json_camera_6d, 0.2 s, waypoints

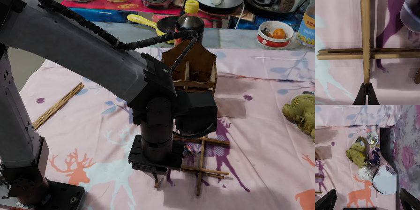R 447 -116 495, 8 36 93, 98 12 -13, 93. L 1 150 592, 1 72 69, 98 12 -15, 6. Camera 554, 0 -72 -69
{"right": {"position": [0.447, -0.116, 0.495], "rotation": [0.163, -0.925, 0.343, 0.983, 0.124, -0.132], "gripper": 0.093}, "left": {"position": [0.001, 0.150, 0.592], "rotation": [0.194, -0.678, 0.709, 0.981, 0.123, -0.150], "gripper": 0.006}}

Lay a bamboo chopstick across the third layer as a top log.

{"right": {"position": [0.446, -0.116, 0.495], "rotation": [0.163, -0.925, 0.342, 0.984, 0.124, -0.131], "gripper": 0.093}, "left": {"position": [0.001, 0.150, 0.592], "rotation": [0.194, -0.678, 0.709, 0.981, 0.123, -0.150], "gripper": 0.019}}
